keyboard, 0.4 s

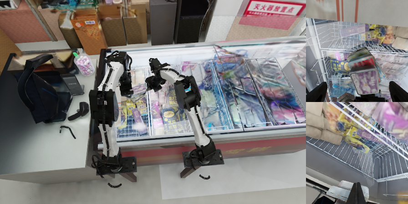R -46 949 622, -46 89 0, 55 28 -79, 0. L -157 833 551, 7 100 4, -17 -3 98, 94. Camera 956, -1 87 49, 100 2 0

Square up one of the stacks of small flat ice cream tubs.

R> a6 f1 s13 k4 e2 l1
